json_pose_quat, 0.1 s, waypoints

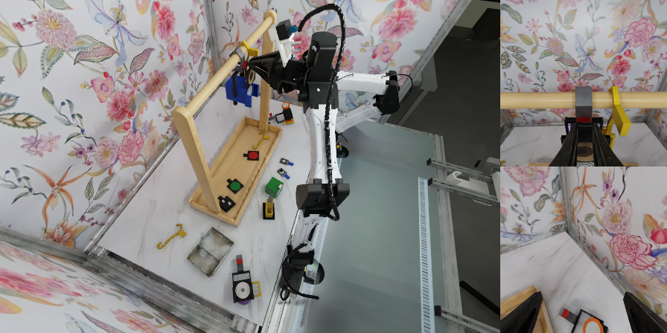R 302 -386 271, 74 -54 -40, -57 -82 4, 93. L 302 -28 549, 100 -3 0, -3 -100 0, 18. Camera 92 508 883, 22 -52 -83, -92 -38 -1
{"right": {"position": [0.302, -0.386, 0.271], "rotation": [0.180, 0.801, -0.242, 0.516], "gripper": 0.093}, "left": {"position": [0.302, -0.028, 0.549], "rotation": [0.011, 0.706, -0.010, 0.708], "gripper": 0.018}}

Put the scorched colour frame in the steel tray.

{"right": {"position": [0.290, -0.385, 0.260], "gripper": 0.092}, "left": {"position": [0.279, -0.025, 0.549], "rotation": [0.011, 0.707, -0.009, 0.707], "gripper": 0.011}}
